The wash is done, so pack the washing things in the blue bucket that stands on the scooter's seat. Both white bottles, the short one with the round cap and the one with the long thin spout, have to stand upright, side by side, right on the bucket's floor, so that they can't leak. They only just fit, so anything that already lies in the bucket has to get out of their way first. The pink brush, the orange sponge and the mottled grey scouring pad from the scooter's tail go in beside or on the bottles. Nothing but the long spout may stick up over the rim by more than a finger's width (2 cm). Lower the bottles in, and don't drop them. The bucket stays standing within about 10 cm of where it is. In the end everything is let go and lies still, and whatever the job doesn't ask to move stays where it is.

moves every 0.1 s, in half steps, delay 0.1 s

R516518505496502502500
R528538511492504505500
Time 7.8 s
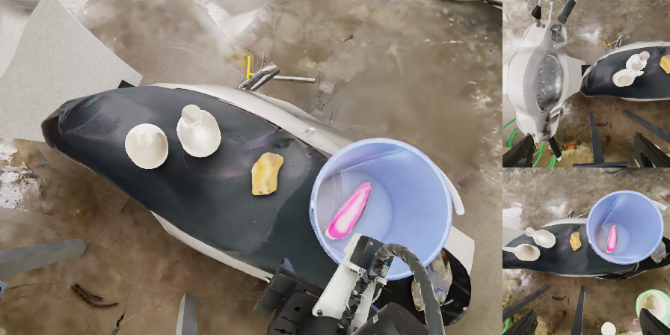C580 R536635234521587544590500457093 L414635294522588543588501452094

R543558518486506507500
R551566521483508508500
R555564522483508508500
R556562517483508508500
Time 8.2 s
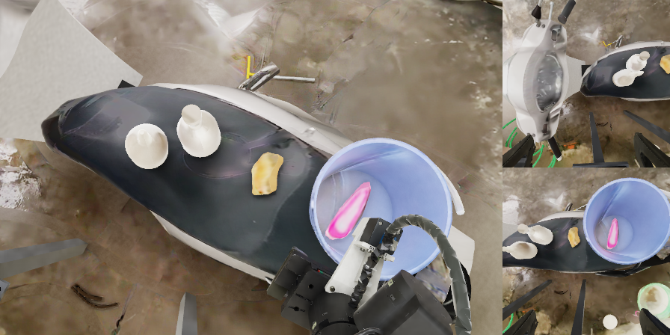C580 R542645238516592536589502455093 L414635294522588543588501452094

R557560515481510507500
R554562516481510507500
R554558516482510505489
R556554517483512504489
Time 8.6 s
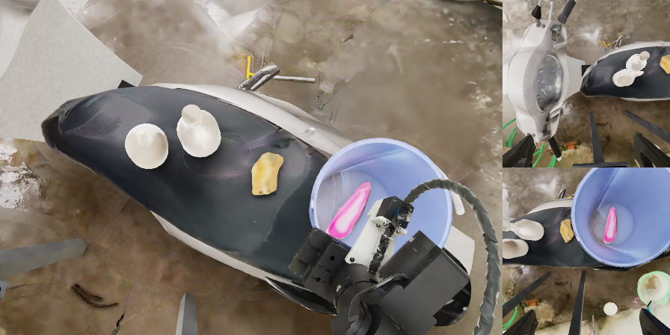C580 R550657240512596525587502451089 L414635294522588543588501452094

R558550516483514504487
R560550518483514504492
R558550516482514505491
R558552514481514507494
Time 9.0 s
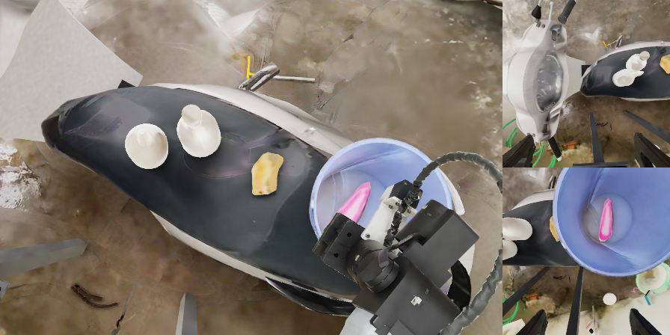C580 R558667244509598516585501447073 L414635294522588543588501452094

R555554512481514507500
R551554507480514509500
R532538499483510508500
R528530497486508507500
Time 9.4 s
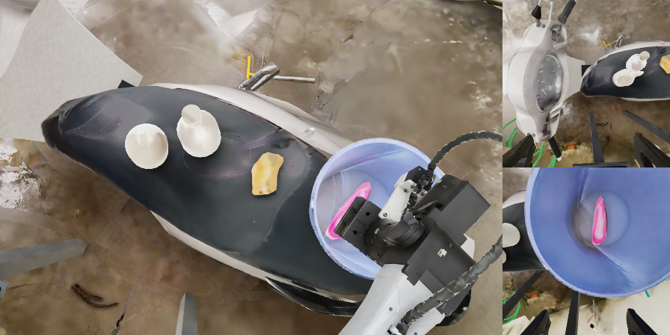C580 R567677249507599508582499443070 L414635294522588543588501452094

R520526494486508507500
R522526495486508507500
R517528492485508509500
R512524489485506509500
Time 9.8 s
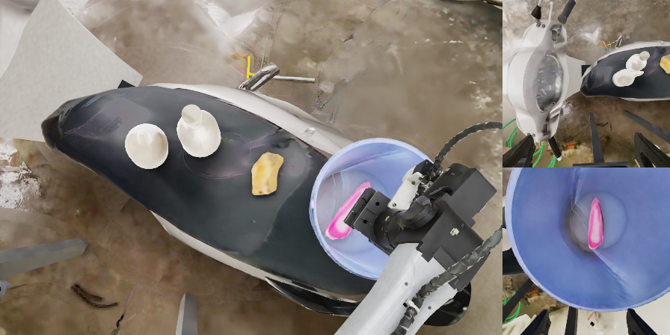C580 R571681251506600505581498441070 L414635294522588543588501452094

R509518487487506508500
R507514485488506507500
R505514484488506507500
R505516484488506507500
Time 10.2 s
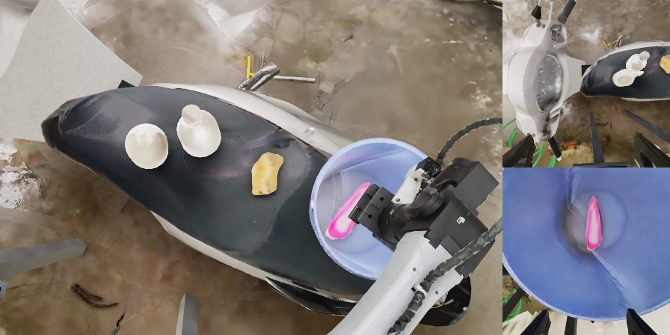C580 R574683251504600502580498441070 L414635294522588543588501452094

R506518487488504507500
R504514486488504507500
R500510486491504506500
R496504483492504505500
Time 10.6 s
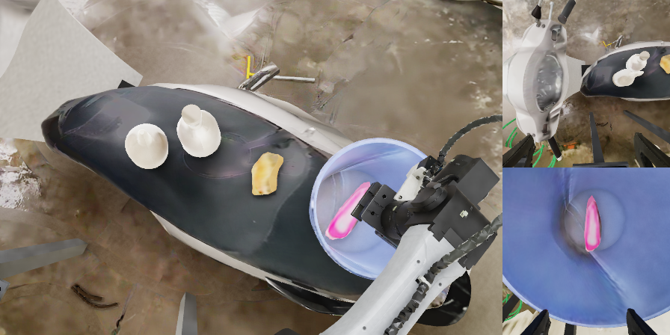C580 R575686252503600501580498440070 L414635294522588543588501452094

R495502482492504505500
R495502482492504505500
R495502482492504505500
R495502485492504505500
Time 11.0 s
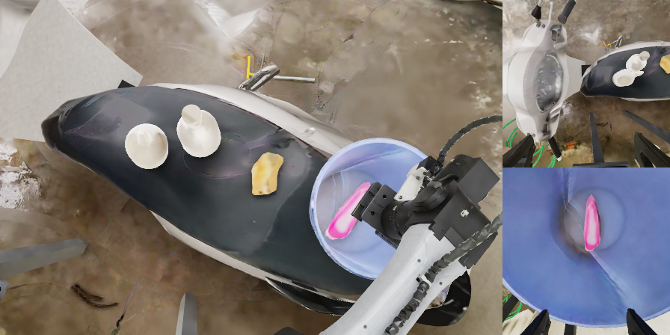C580 R575686251503600499580497440070 L414635294522588543588501452094

R498502489495502504500
R499502494
R498502496
hold
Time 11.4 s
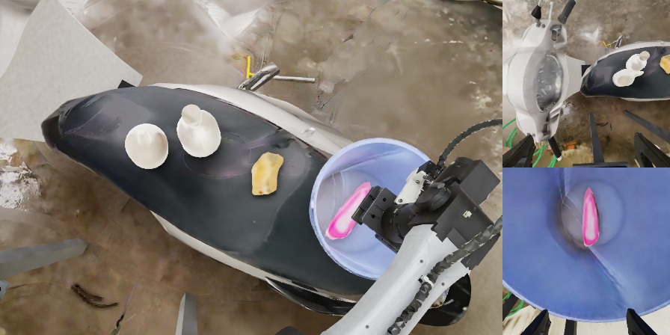C580 R575686249501600497579497439070 L414635294522588543588501452094

hold
hold
R503530502
R506560502
R506560502
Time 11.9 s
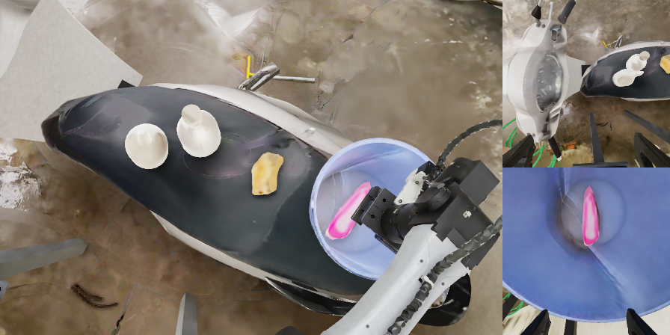C580 R574689249500600496579498439070 L414635294522588543588501452094

R512566503
R520570510507500497500
R519580508506500499500
R518590509507498500500
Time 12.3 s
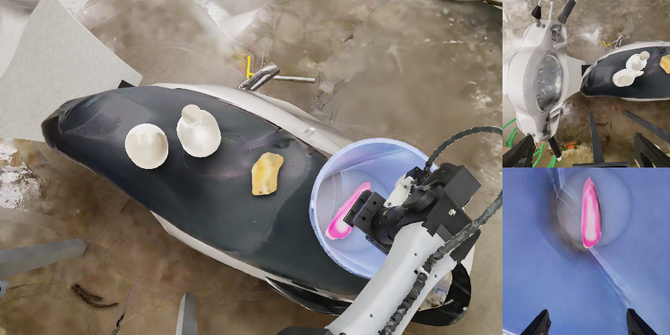C580 R575698248499600495578498438070 L414635294522588543588501452094

R517596511507498500500
R514590511507496500500
R516590513509496501500
R516592513509496501500
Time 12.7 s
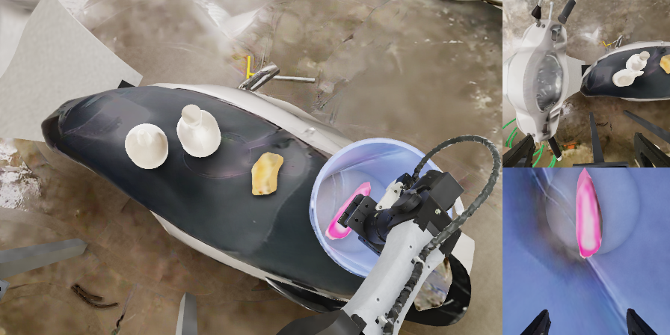C580 R577713247498600494578498437070 L414635294522588543588501452094

R514588511511496502500
R511590509509496501500
R510590511509496501500
R508580510509494501500
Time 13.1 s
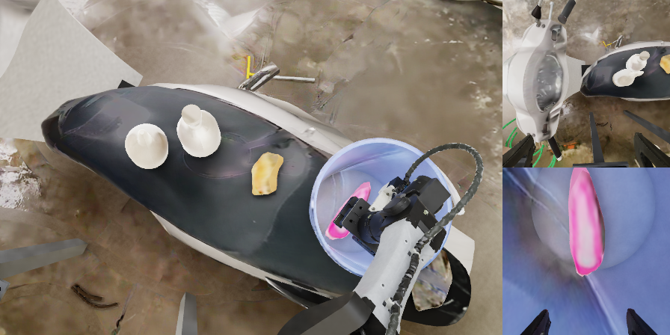C580 R578727247496600495577500437070 L414635294522588543588501452094

R508572510509494501500
R505560508507496500500
R503554509507496500500
R502554508506496502500
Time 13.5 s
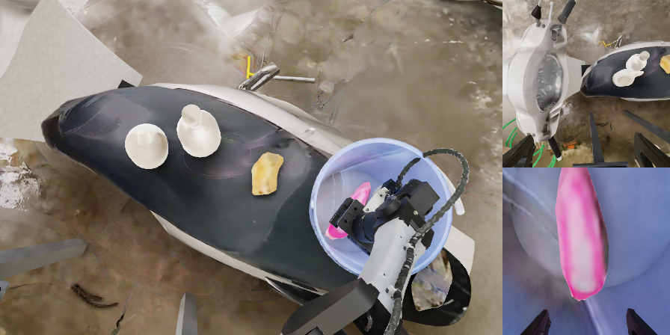C580 R580736247496600496577501437070 L414635294522588543588501452094

R501556506506496502500
R501552506504496501500
R503546507504496501500
R502532508506494499500
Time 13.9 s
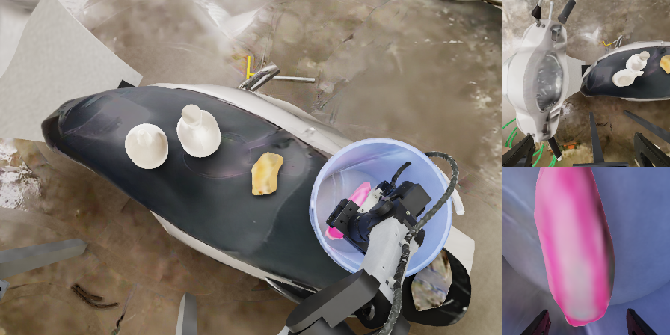C580 R580744247496600496577501437070 L414635294522588543588501452094

R503524509506494499500
R505512510507496500500
R503510507506496499500
R502508508504496501460
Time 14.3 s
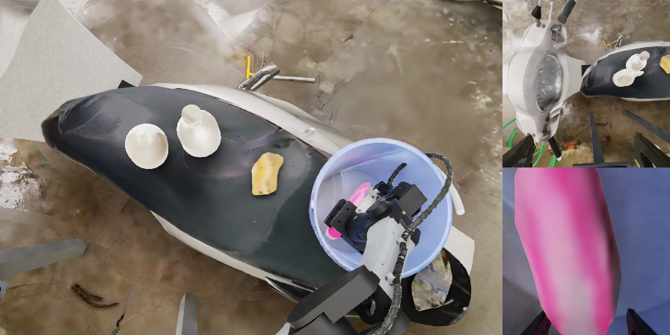C580 R580747247496600496577501437070 L414635294522588543588501452094

R502506508504496501460
R500506507504496501460
R500504507504496501460
R501504506504496501460
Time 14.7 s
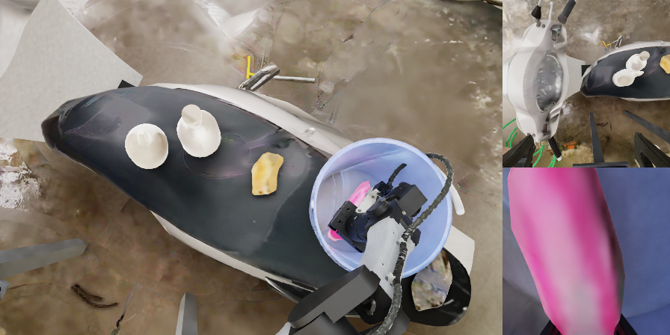C580 R580747247495600497578502437046 L414635294522588543588501452094

R501504506504496501460
R500488507
R497472505
R498452506
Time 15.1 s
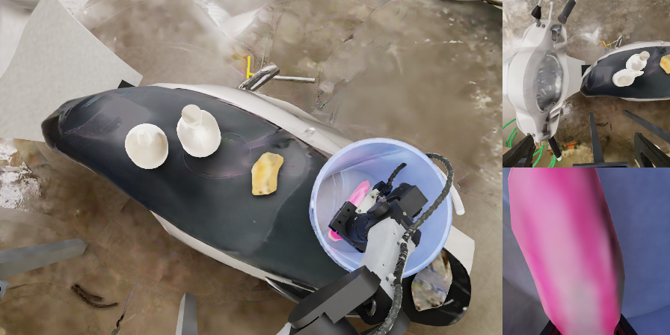C580 R580747247495600497579502438046 L414635294522588543588501452094

R500432507
R497404508
R497376508502500497490
R501340513503500492490
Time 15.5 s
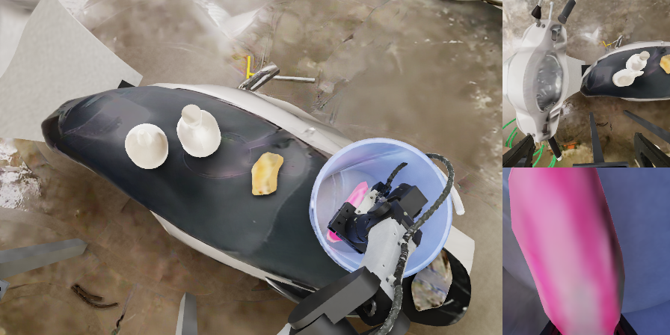C580 R579745246493600496579503439046 L414635294522588543588501452094

R498318513504500491490
R497354508503502492490
R486356503500502493490
R477354499496502495490
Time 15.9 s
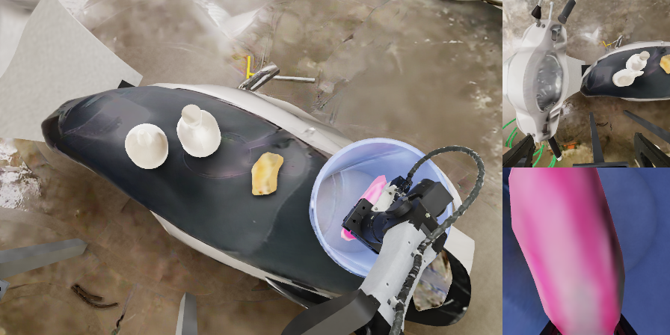C580 R581726248497600500579502439046 L414635294522588543588501452094

R453338506495502497490
R461360508
R449354512
R427366513495502497490
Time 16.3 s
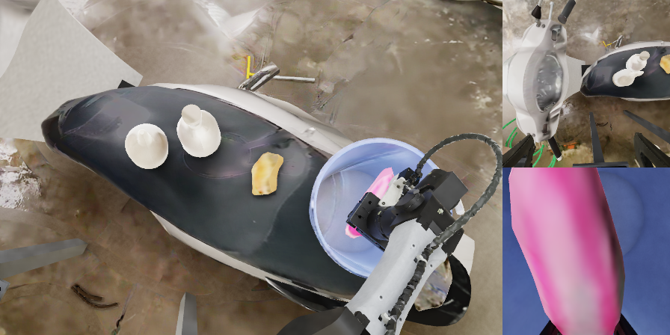C580 R577708251498600500580502440046 L414635294522588543588501452094

R406368516494500498490
R395380518495498497490
R398394517497498493490
R410412511498500492490
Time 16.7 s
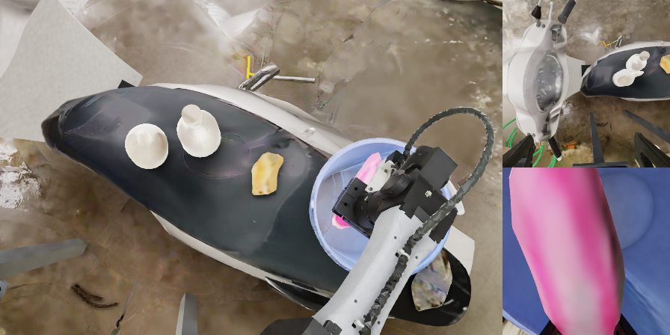C580 R564695257498600498582501443046 L414635294522588543588501452094

R410438503498500492490
R406460501497500491490
R408470502497500491490
R417484510503498488490
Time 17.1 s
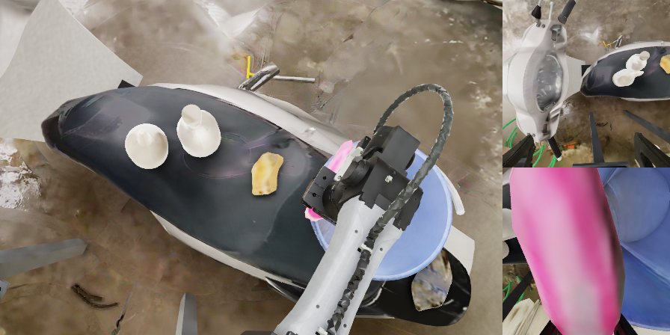C580 R549691259498600495585499447046 L414635294522588543588501452094

R426496514507498485490
R433506511507498485490
R441518517510498485490
R448526518510498485490
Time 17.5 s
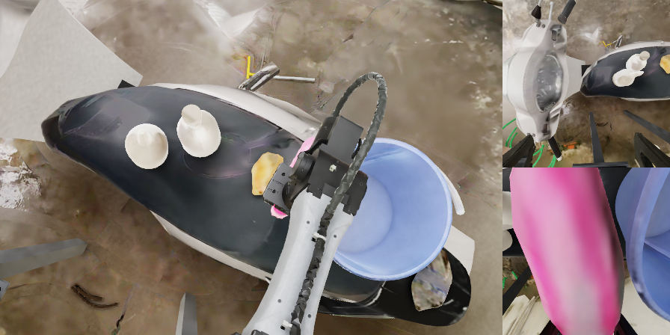C580 R537696260500600494587497451046 L414635294522588543588501452094

R454530516511498483490
R462536518510498485490
R466538519510498485490
R470540521510498485490
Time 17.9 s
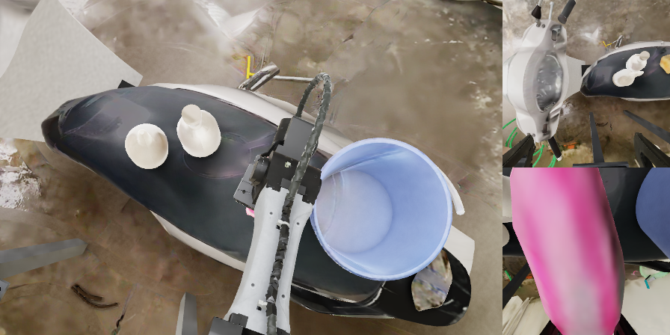C580 R527707261503600494590495456046 L414635294522588543588501452094

R469552518506496487490
R470564514502496489490
R472574510497496491490
R472580506494496491490
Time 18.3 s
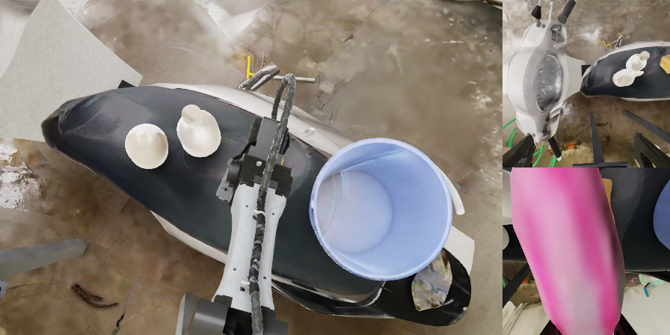C580 R522718263505600495592493461046 L414635294522588543588501452094

R474578507494496491490
R475574505494498491490
R478572505495498492490
R481564504497500491490
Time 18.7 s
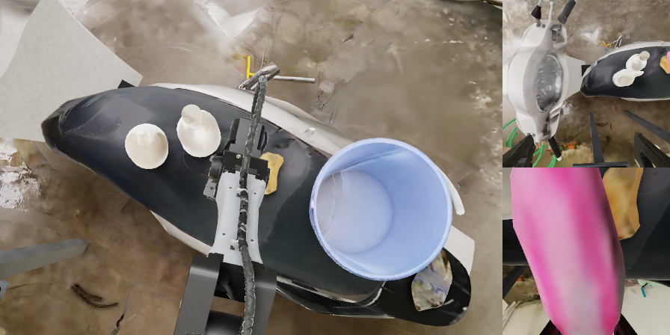C580 R517732264506599491593491465046 L414635294522588543588501452094

R484554502497500491490
R486542500497502491490
R490530501498502492490
R493522500500504493490
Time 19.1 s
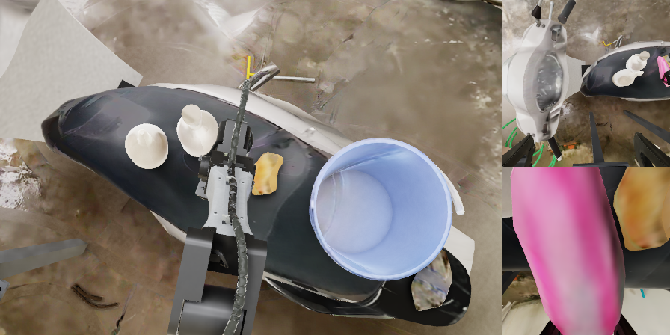C580 R514741264507599489594490466046 L414635294522588543588501452094

R494516501500504493490
R494514501500504493490
R494514498498502492490
R494512498497502493490
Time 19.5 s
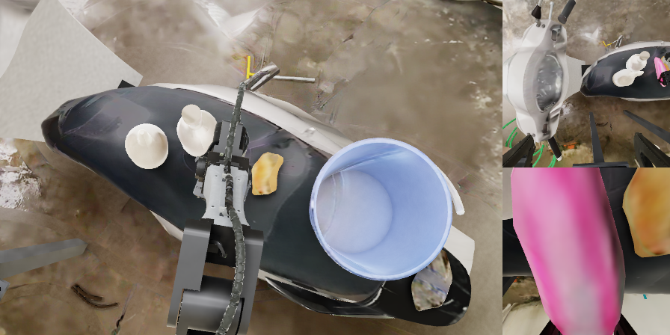C580 R513744265507599489593490466046 L414635294522588543588501452094

R496510499500502493490
R496508502500504493490
R498502503500504493490
R497498501499504494490
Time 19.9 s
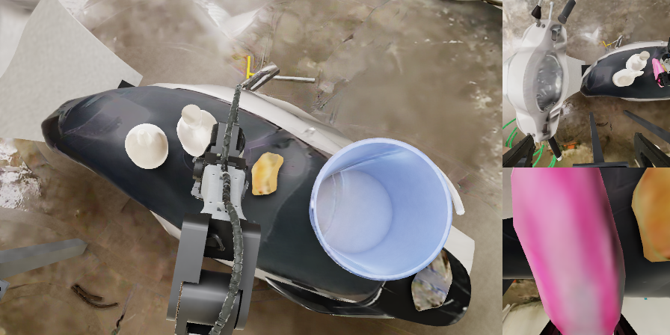C580 R512747265507599489593489466046 L414635294522588543588501452094

R500494500499502494490
R501490503500502493490
R501490503500502493490
R501490503500502493490
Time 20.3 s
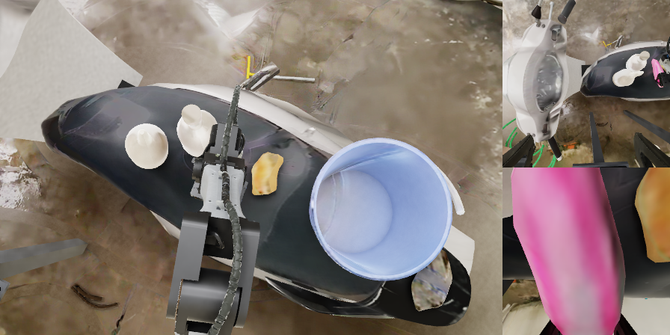C580 R512748264508599489593489466046 L414635294522588543588501452094

R499490502499502494490
R500490500
R501492498
R502494497
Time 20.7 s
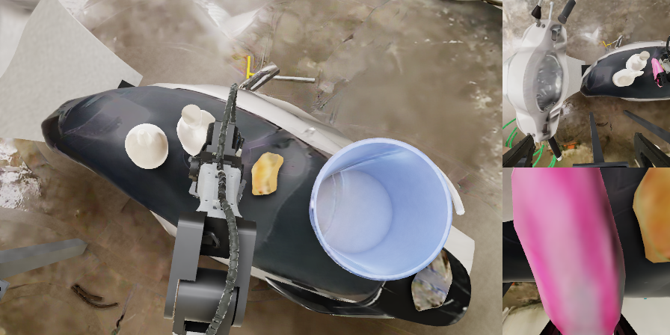C580 R512747265510599489593487465046 L414635294522588543588501452094

R501494496
R501494498
R500496500
R501496503
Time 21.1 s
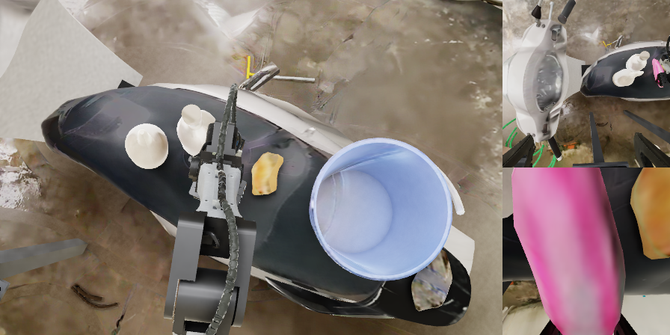C580 R512747264510599488593486465046 L414635294522588543588501452094

R501496503
R501496503
R501496503
R501496503
R501496503
R501496503
R501496503
R499516502502504501490
R497536501502508501490
R497536501502508501490
R496550499501512503490
R494562494498514503490
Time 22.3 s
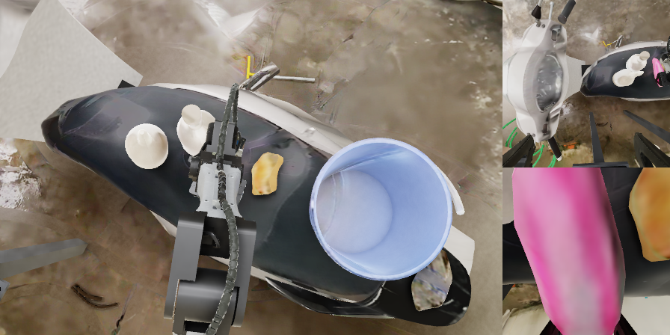C580 R513748266510599490592486463046 L414635294522588543588501452094

R494568491495516504490
R494556491497512505490
R494548494498510503490
R493544496499508504490
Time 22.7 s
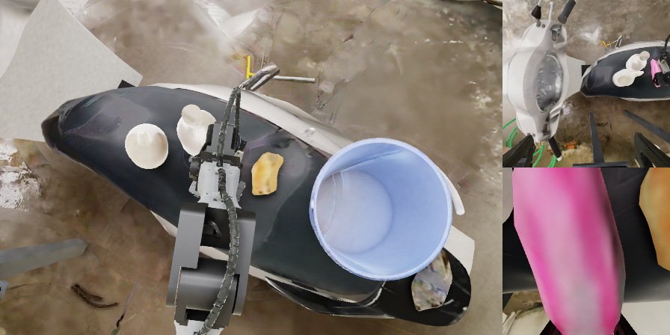C580 R512753265510599488590486458046 L414635294522588543588501452094

R494548494498506503490
R495548490497506505490
R495550490495504504490
R495548490497504505490
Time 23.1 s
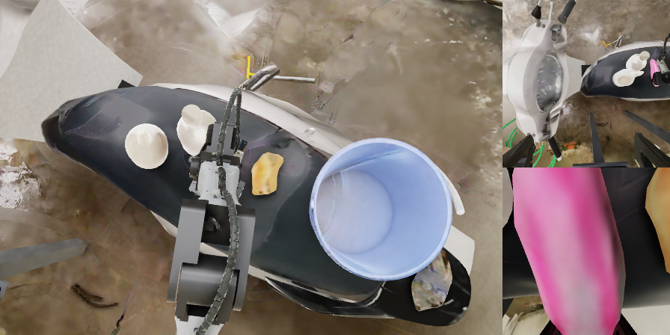C580 R512755266509599488589487457046 L414635294522588543588501452094

R494546491
R494540487
R494536487
R496534488
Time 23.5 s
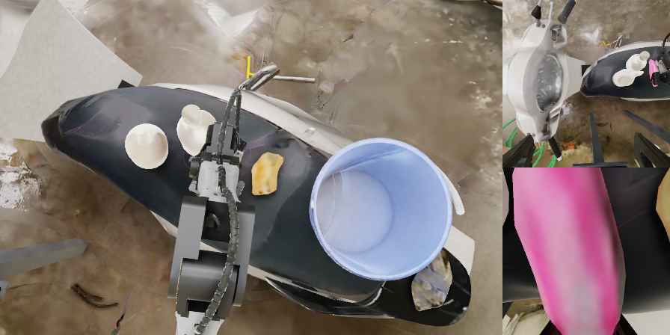C580 R512757266509599489589487457046 L414635294522588543588501452094

R494534487
R494534487496504502490
R495528485
R498516492
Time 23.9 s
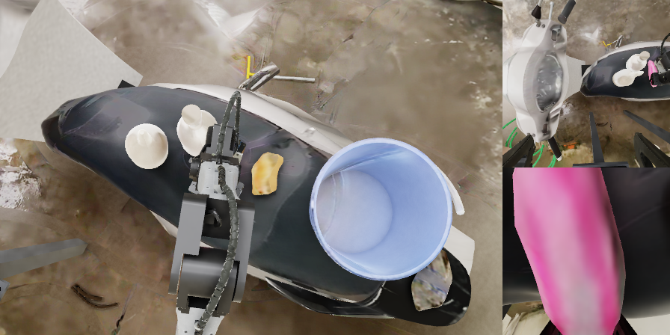C580 R512760265508599488589487456046 L414635294522588543588501452094

R498510496
R498508496
R498508496
R501508496
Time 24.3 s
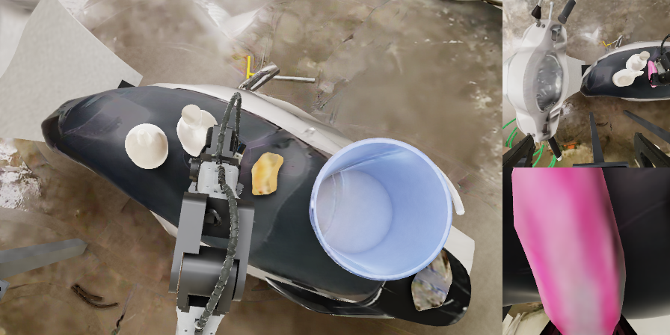C580 R511760265508599488589487455046 L414635294522588543588501452094

R501508496
R498508496
R498508496
R499508494
R499508494
R499508494
R499508494497498501515
R499508494497498501515
R499482494497498501514
R499444497
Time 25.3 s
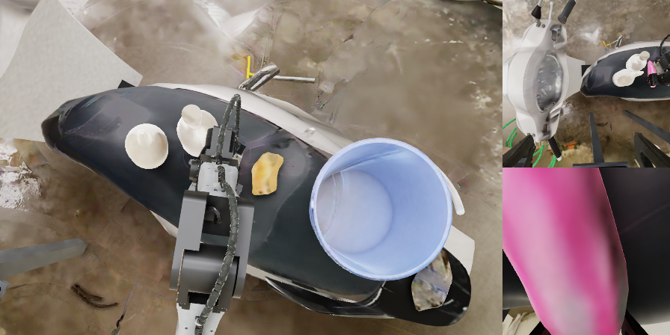C580 R511763264507599487589487455060 L414635294522588543588501452094

R496394509510490499500
R495356516520480499500
R489332528532470499500
R484334542537462498500
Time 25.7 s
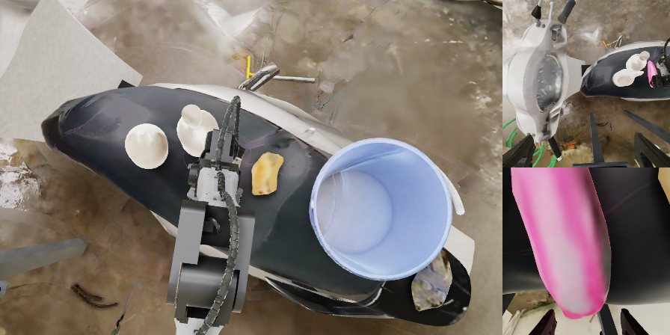C580 R511749264508599492590490458060 L414635294522588543588501452094

R473352545535456497500
R467364543533454497500
R463370545531450496511
R463370550532450495511
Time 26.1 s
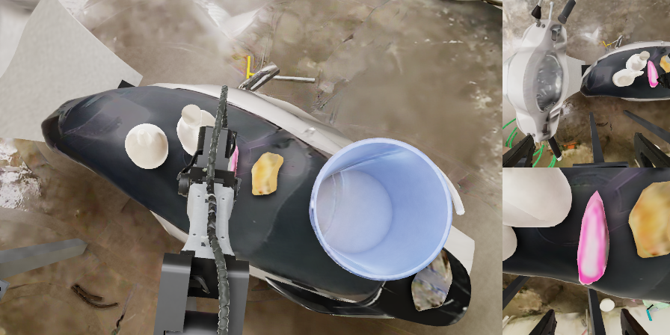C580 R507731270508599510597495475065 L414635294522588543588501452094

R459376557530452494510
R457384558530454494505
R459400567529458492500
R463406571532462492500
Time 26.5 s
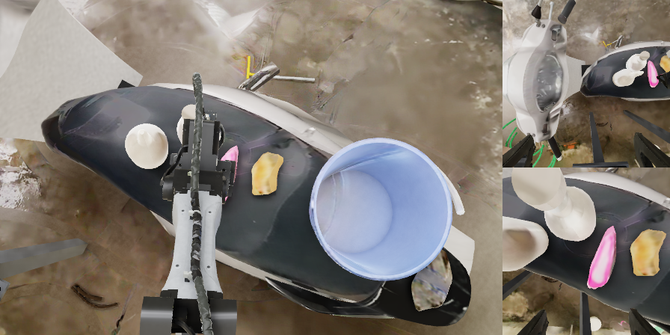C580 R501719277507597523600494494075 L414635294522588543588501452094

R474420559526472493500
R478434560528476494500
R481444562528480494500
R482448565528482494500
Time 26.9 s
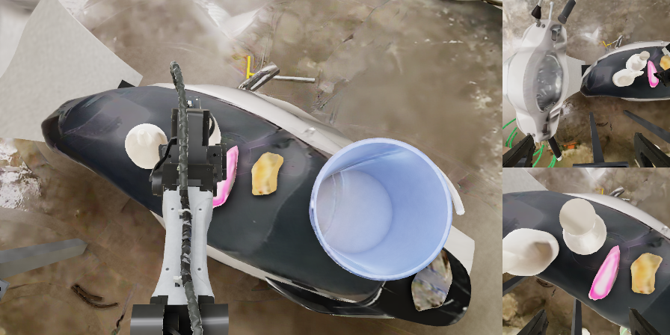C580 R498715284506595531600492504075 L414635294522588543588501452094

R481454559525484495500
R483468551521486497500
R488480540517488496500
R492484535514488497500
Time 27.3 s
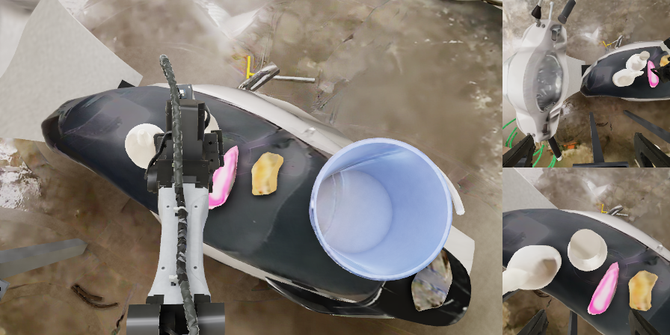C580 R497714289505593538599491508075 L414635294522588543588501452094

R492482535514488497500
R490478537516490498500
R489478538517490496500
R490476534516490498500
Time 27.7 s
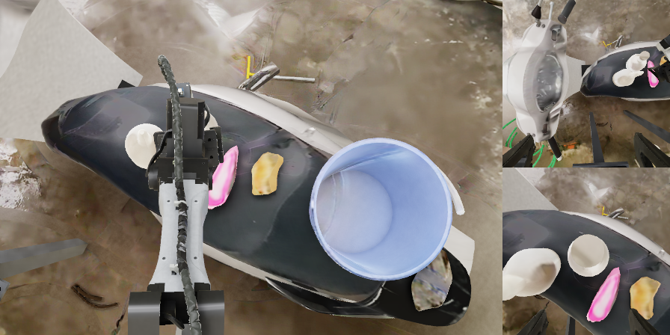C580 R497716291505592539599490511075 L414635294522588543588501452094

R490472530514492497500
R491470525511492498500
R492468523511494498500
R491470521511494498500
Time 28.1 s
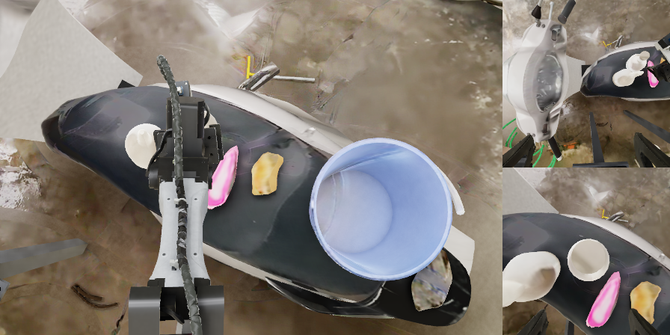C580 R496717292505591540599490511075 L414635294522588543588501452094

R492470519511494498500
R494472517508494498500
R496474514508496498500
R500476512507498500500
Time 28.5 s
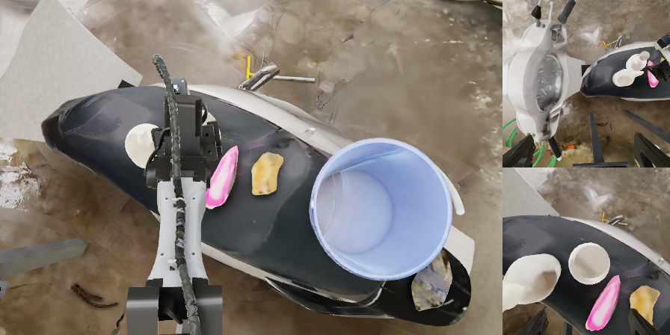C580 R495715294504590543598489514075 L414635294522588543588501452094

R499482504
R499484502
R499486502
R500490500
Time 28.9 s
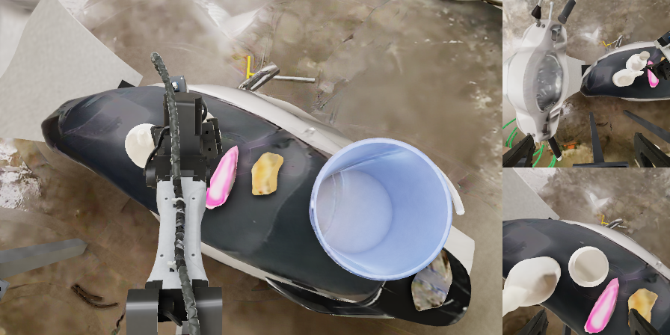C580 R495714295504589544598489514075 L414635294522588543588501452094

hold
R501502496
R501506496
R501506496
